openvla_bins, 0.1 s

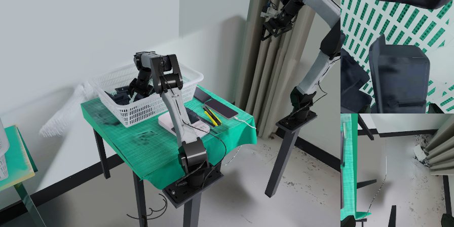R 469 -362 1160, -26 49 83, 83 -32 45, 92. L -162 -74 1230, -30 68 67, 90 43 -3, 60. Camera 692, 0 -81 -58

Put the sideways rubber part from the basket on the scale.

128 128 128 128 128 128 255 127 128 128 128 128 128 154
